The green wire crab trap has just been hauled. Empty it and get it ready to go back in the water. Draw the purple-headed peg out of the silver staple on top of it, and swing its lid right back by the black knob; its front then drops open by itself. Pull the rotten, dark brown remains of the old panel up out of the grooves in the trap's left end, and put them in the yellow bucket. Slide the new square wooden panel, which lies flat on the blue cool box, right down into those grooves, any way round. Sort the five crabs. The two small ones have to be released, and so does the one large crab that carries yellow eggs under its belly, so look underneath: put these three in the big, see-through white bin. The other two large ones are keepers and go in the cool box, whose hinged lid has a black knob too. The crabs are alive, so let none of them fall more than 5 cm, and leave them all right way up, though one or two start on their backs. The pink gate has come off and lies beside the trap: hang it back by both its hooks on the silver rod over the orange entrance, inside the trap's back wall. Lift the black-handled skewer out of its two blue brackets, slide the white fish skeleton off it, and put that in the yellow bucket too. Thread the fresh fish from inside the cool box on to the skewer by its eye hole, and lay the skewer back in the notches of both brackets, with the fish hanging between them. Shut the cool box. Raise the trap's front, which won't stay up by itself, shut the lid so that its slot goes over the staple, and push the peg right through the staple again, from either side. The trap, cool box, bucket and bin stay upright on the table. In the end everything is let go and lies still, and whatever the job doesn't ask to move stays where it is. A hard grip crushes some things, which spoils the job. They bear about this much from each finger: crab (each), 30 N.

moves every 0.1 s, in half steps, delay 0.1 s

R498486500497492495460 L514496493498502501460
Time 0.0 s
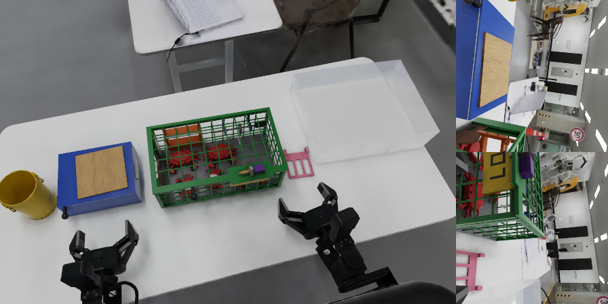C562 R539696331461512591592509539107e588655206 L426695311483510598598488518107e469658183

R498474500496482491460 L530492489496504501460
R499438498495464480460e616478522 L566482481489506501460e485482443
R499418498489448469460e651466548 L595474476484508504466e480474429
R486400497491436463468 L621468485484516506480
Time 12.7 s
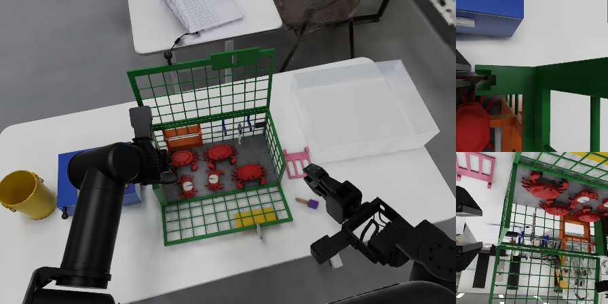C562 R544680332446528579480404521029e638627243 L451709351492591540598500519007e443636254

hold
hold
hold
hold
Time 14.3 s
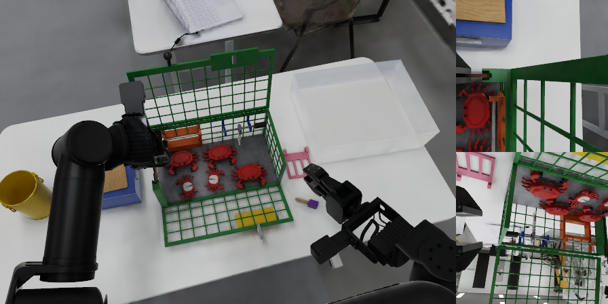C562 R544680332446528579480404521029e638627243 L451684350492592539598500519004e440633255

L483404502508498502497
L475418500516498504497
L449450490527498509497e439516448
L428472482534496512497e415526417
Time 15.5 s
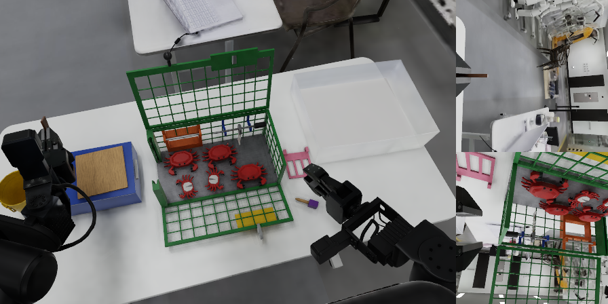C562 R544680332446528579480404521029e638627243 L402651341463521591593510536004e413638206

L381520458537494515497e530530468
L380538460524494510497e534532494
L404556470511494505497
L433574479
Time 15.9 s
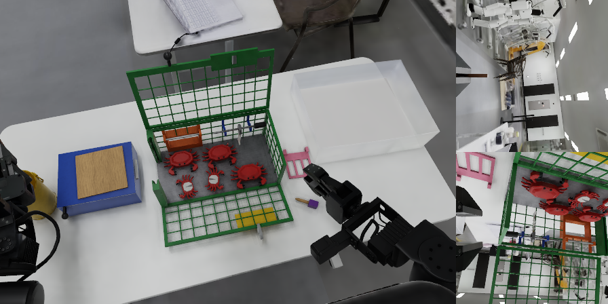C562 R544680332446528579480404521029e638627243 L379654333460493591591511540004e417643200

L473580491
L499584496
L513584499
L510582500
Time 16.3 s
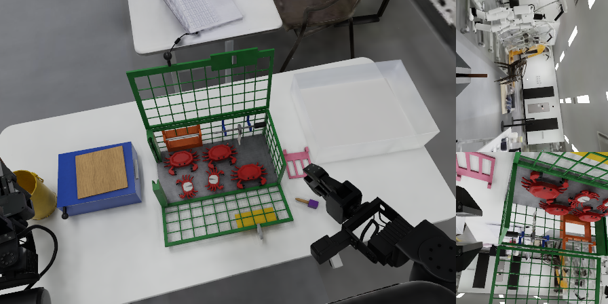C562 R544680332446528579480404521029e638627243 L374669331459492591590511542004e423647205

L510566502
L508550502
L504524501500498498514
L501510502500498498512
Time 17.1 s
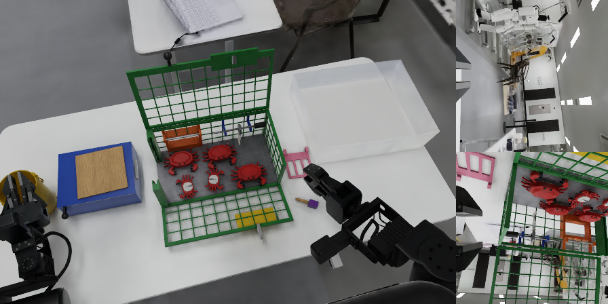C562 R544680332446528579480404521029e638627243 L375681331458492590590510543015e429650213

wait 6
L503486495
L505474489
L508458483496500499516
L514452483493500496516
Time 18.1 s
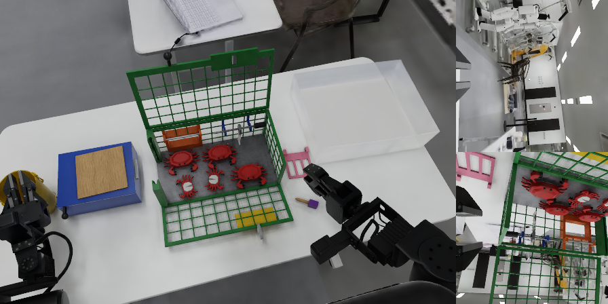C562 R544680332446528579480404521029e638627243 L377678330458494591590510542017e427649208

L535464509480504491510
L552486531465506485500
L571488553454508478500
L553490538468506486500
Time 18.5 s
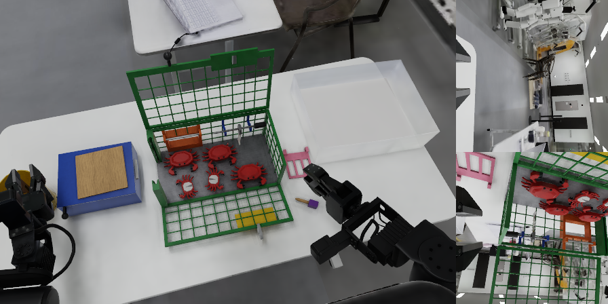C562 R544680332446528579480404521029e638627243 L385676333460519590592509539030e420645201

L558480549468508486500
L539502532470504487500
L551490552469506484500
L569536556443506474500
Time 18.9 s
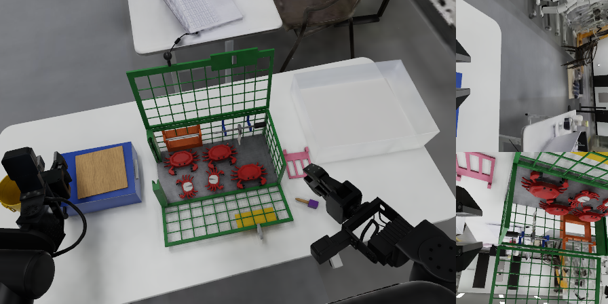C562 R544680332446528579480404521029e638627243 L396678340467546583594508533030e417641211

L579528573443508472500
L568522574448506475500
L546518555463504483500
L533502541479502486500
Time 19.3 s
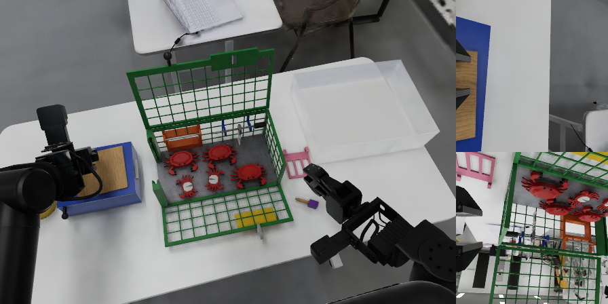C562 R544680332446528579480404521029e638627243 L411689350483580557597502526030e421635238

L510500519489500493500
L502494509
L498496501
hold
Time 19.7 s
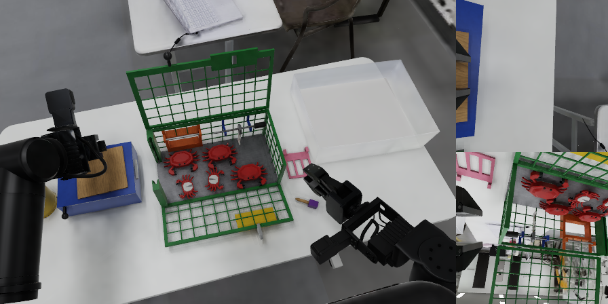C562 R544680332446528579480404521029e638627243 L414689353487585551597500525030e425629248

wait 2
L495508511
L494516523
L498526533
L499530537
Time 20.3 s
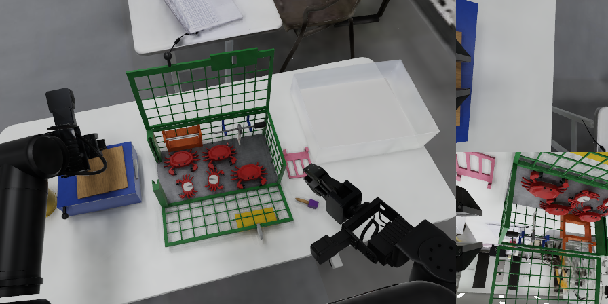C562 R544680332446528579480404521029e638627243 L412692356487585551597499526030e426627251

L499528522
L501520511
L500512502
L502506500
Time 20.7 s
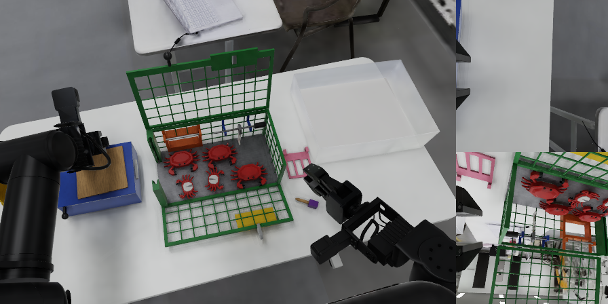C562 R544680332446528579480404521029e638627243 L412696360487585551597500526030e429625256

L502504499
L503504497
L503506497
L502506499
L502504499
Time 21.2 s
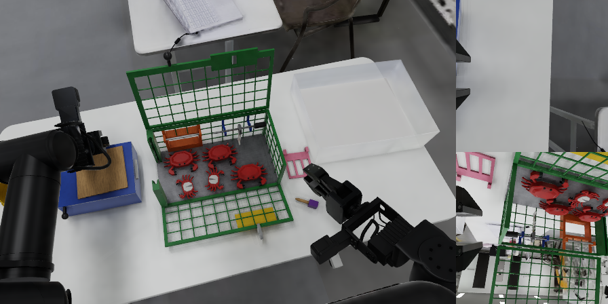C562 R544680332446528579480404521029e638627243 L412697361487585552597500526030e430625256

L503504497
L501504496
L501504496
L501504496
L501504496
L500504498
L500504498
L503504486
L506504475
L505504464
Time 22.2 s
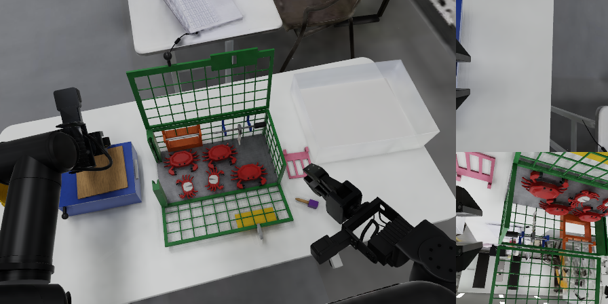C562 R544680332446528579480404521029e638627243 L413697359487585552597500525030e429626254

L504504458
L505504456
L505504456
L504504460
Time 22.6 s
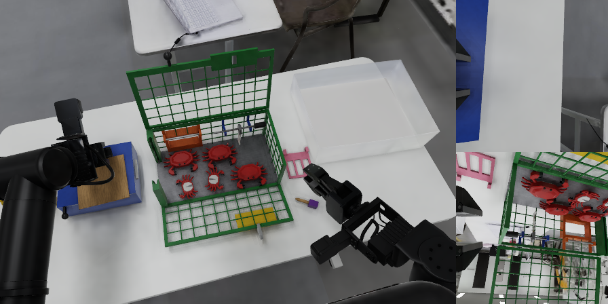C562 R544680332446528579480404521029e638627243 L415697352487585551597499525030e426632247

L502504466
L499504479
L496504491
L495504495
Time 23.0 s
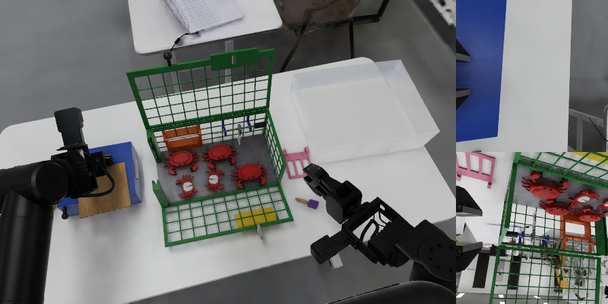C562 R544680332446528579480404521029e638627243 L417697347487585552597499525030e424635241

L495504495
L495504495
L495504495
L495504497
L495504497
L495504495
L495504495
L495504497
L495504497
L495504495
L494500501
L492496506
L492484508
L491470510
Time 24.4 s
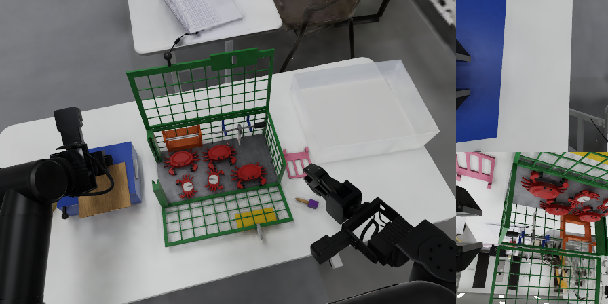C562 R544680332446528579480404521029e638627243 L416697347488585551597499525030e424635242

L495442505507504506500
L495420497512510511500
L493444469519524523500
L494474451525538533500
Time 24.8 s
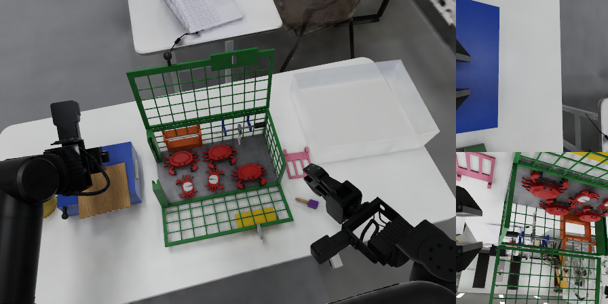C562 R544680332446528579480404521029e638627243 L417687346486582555598504518030e420634237

L500502424526548544500
L504504417529554548500
L510510408527556548500
L511510406525556547500
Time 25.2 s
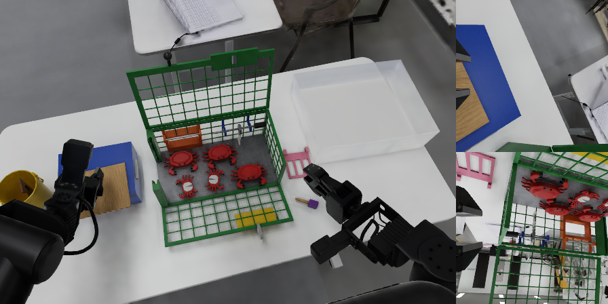C562 R544680332446528579480404521029e638627243 L416684333487562577593534489030e407630213

L511512406526556546500
L508512407526556546500
L507518415524552545500
L502520424524548543500
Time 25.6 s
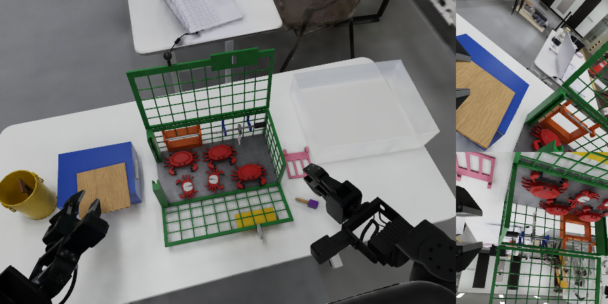C562 R544680332446528579480404521029e638627243 L419684316504541591566568467030e398617195

L500538451523546539500
L496556474522542536500
L495548497517530525500
L494532509511518515500
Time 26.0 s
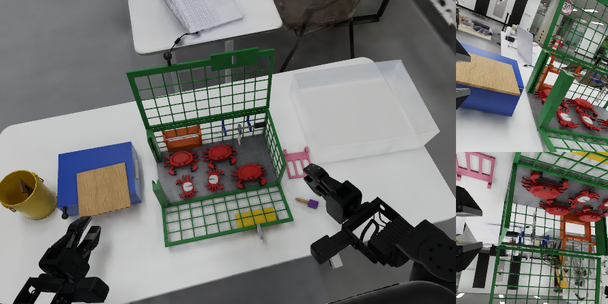C562 R544680332446528579480404521029e638627243 L420694306524530592531587463030e399617193

L495508513509508506500
L500496510
L502490509
L502490507
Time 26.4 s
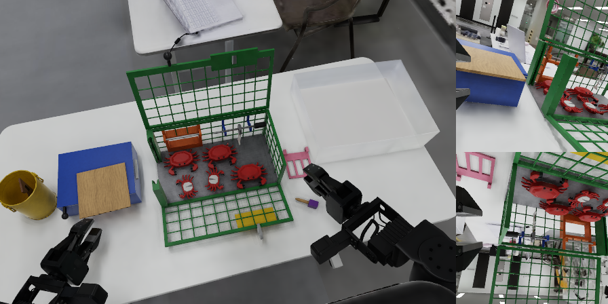C562 R544680332446528579480404521029e638627243 L419697307528529592525590464030e401622196

L502490507
L503492505
L501494504
L500496502
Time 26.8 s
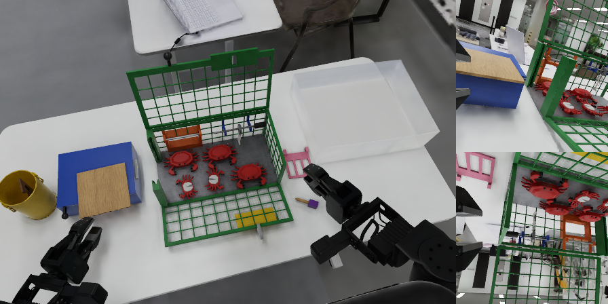C562 R544680332446528579480404521029e638627243 L419697307528528592525590465030e401622196

hold
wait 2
L501500502507502506500
L501502502514506510500
L504508507531512518500
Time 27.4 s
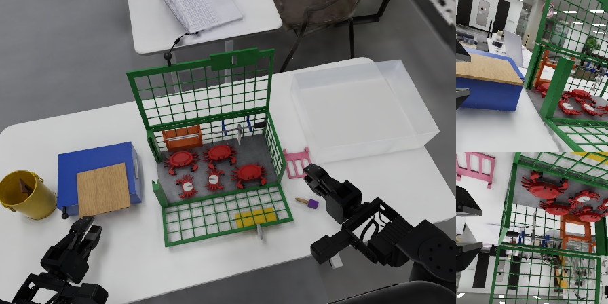C562 R544680332446528579480404521029e638627243 L419696308529525592522592468030e402623197

L506512508543518525500
L509516513540516522490
L508512518534512521490
L514506534518506513493
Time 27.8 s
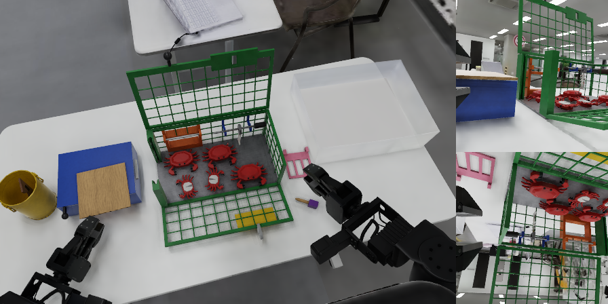C562 R544680332446528579480404521029e638627243 L421697309538503592503600495025e407632203

L519504550
L518498546
L516500535
L510502517500502500480
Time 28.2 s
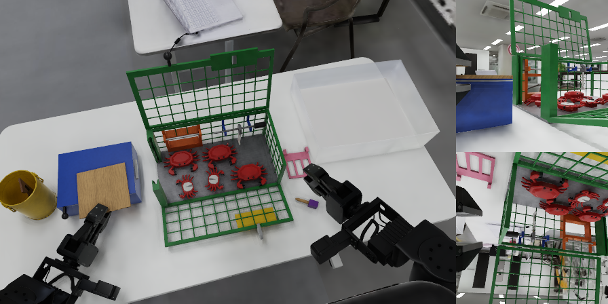C562 R544680332446528579480404521029e638627243 L424698318539500592500600500021e410636209

L505502505500502500480
L500502500500500500490
hold
hold
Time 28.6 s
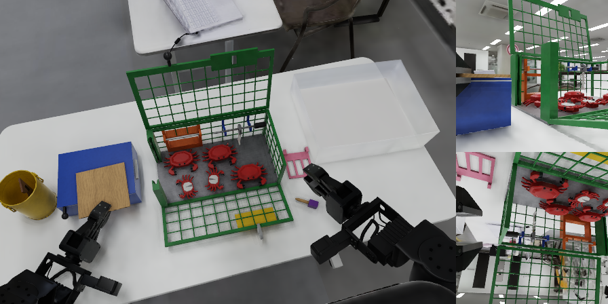C562 R544680332446528579480404521029e638627243 L425698319540500592500600500004e411636210

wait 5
L500486498
L500470498
L499434504496492491497
L504404507490486481497
L520400509480474464497
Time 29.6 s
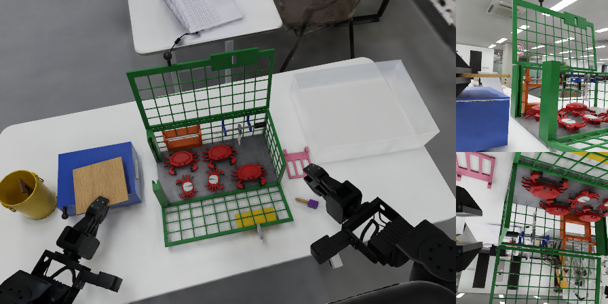C562 R544680332446528579480404521029e638627243 L425688320536501593506600497004e407632205

L527410515471464450497
L542416512468464445497
L539412516470462445497
L541406518472462446497
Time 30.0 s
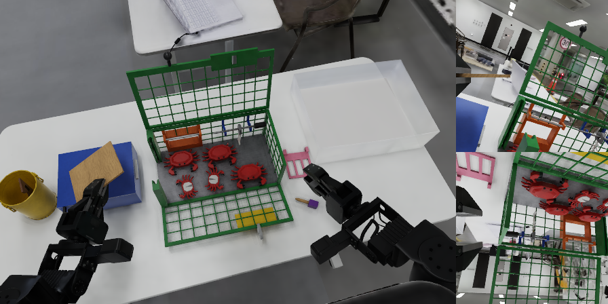C562 R544680332446528579480404521029e638627243 L429671324510514599544588483004e404626195

L540404520472462446497
L543406527475460444497e558582549
L540410537478460447497e589606592
L530434528490476465497
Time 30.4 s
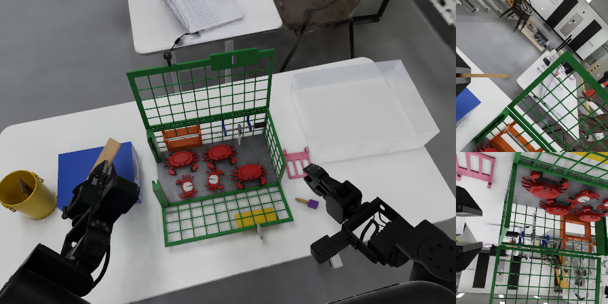C562 R544680332446528579480404521029e638627243 L435659326492535593576563483004e408633198

L534442539491474463497
L537466544475462451497
L556458563477460443497
L553468569477458443497
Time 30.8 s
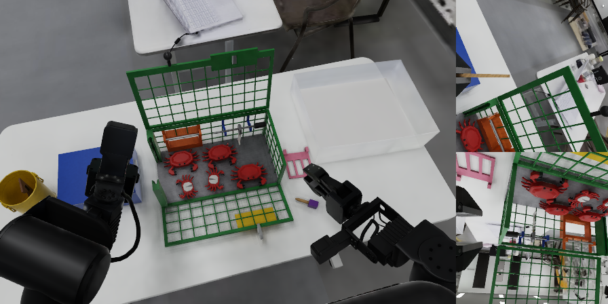C562 R544680332446528579480404521029e638627243 L445652333484556581595531497004e431649224

L536496554470456445497e571468622
L545504552469458443497e577470607
L534514539478472457497e544478564
L519528521487486476497e505488522
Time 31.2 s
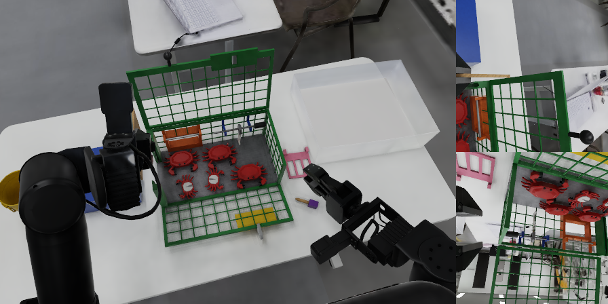C562 R544680332446528579480404521029e638627243 L451652341485570570599506515004e441646241

L502520507495496495497
L496508499
hold
hold
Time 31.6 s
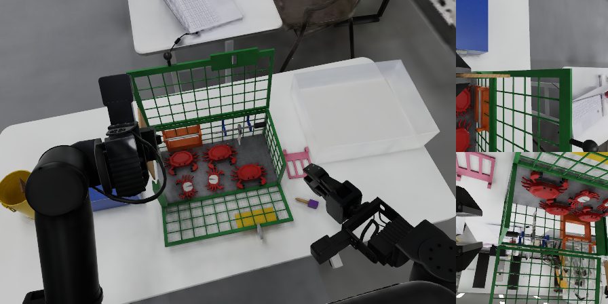C562 R544680332446528579480404521029e638627243 L453655343487573567598500519004e442645243

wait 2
L499506498502498500497
L497512495
L499520494e466500477
L499522496e456494477
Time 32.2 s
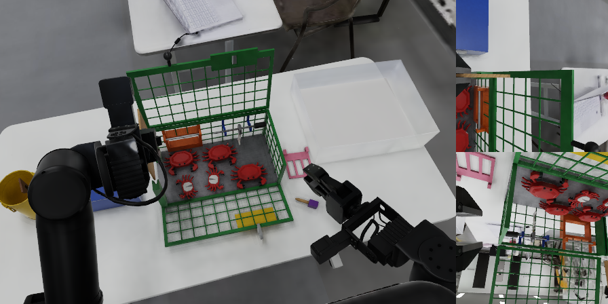C562 R544680332446528579480404521029e638627243 L453656343487573568598499520004e441645242

L498520493
L500514490
L500516498496500499497e476490496
L498520508490500498497e471478509
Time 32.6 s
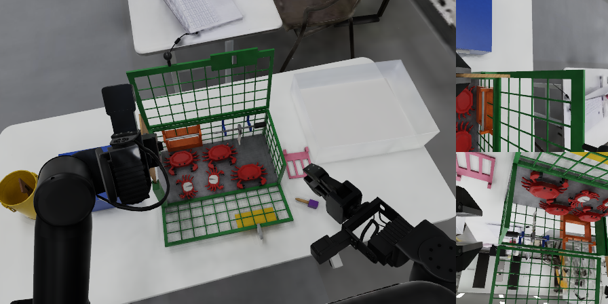C562 R544680332446528579480404521029e638627243 L453659342487573567598500519004e437645239

L497526512488500499497
L497528514488500499497
L498516508494500499497
L499502504e491492504
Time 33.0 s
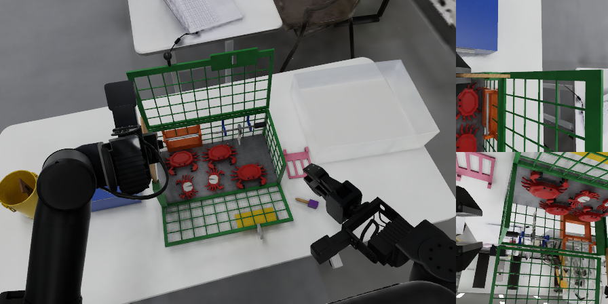C562 R544680332446528579480404521029e638627243 L452664343487578562598500520004e433641242

Le490494500
hold
hold
hold
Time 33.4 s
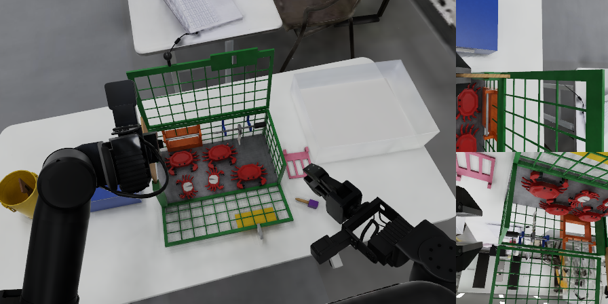C562 R544680332446528579480404521029e638627243 L452664344488578561598500520004e432641242

L500514500
L500530500
L499558498
L499574498
L501584494
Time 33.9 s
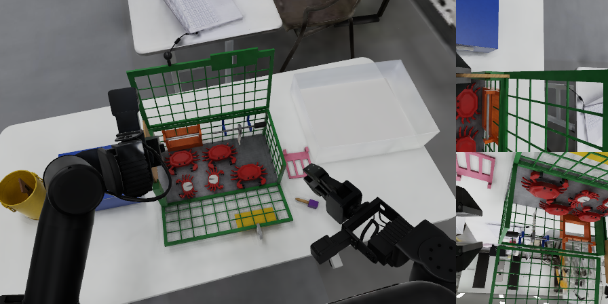C562 R544680332446528579480404521029e638627243 L452671345488577562598499520004e432642239

L499584494
L499568494
L501552494
L501536496
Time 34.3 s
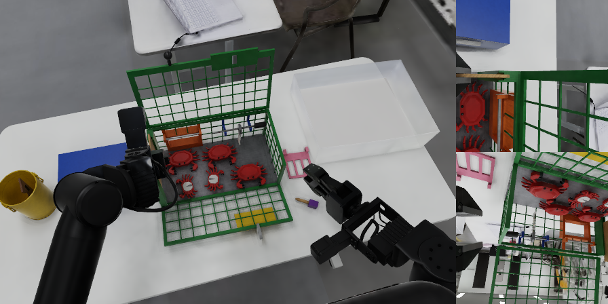C562 R544680332446528579480404521029e638627243 L452684345488577562598499520004e432644236

L499528496
L499516496496500499515
L499510496496500499515
L500502500500500500512
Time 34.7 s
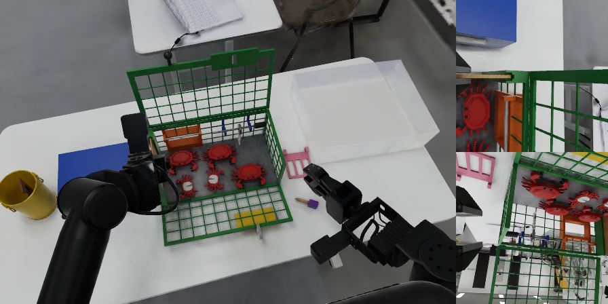C562 R544680332446528579480404521029e638627243 L452689344488578561598500520010e432645235

hold
hold
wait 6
L502488492
L502474484
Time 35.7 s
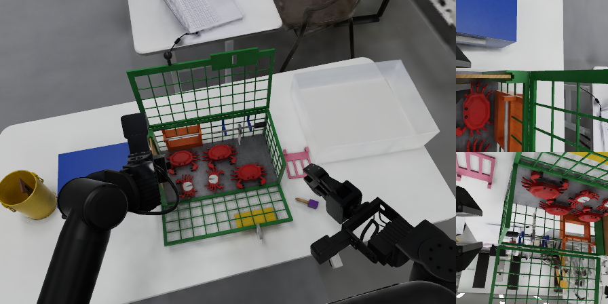C562 R544680332446528579480404521029e638627243 L453689344488578561598500520018e432645235

L491460471502500500524
L479454460504498501524
L450472451510498502516
L427490445514500503500
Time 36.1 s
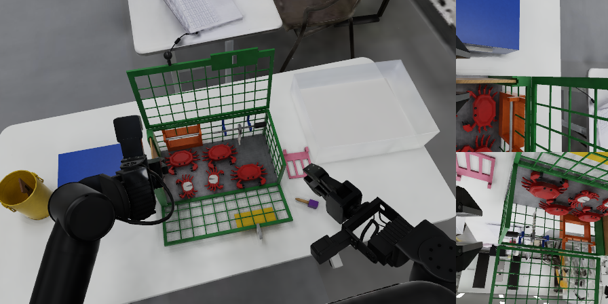C562 R544680332446528579480404521029e638627243 L450681338488577563598499520040e428645229

L403504433513498505500
L398504428515498506500
L393510424515498506500
L395514423515498506500
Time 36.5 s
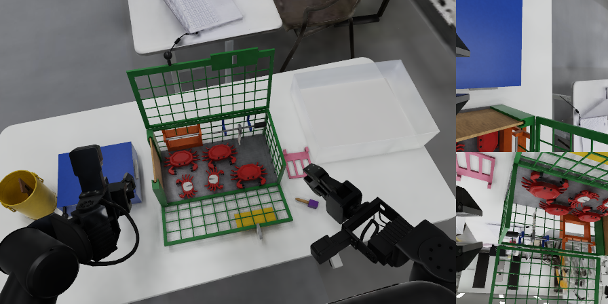C562 R544680332446528579480404521029e638627243 L432680326486568572598499520041e417641208

L396534427517498506500
L399554432515500506500
L408574438511498505500e510490424
L412576449513496505500e526508447
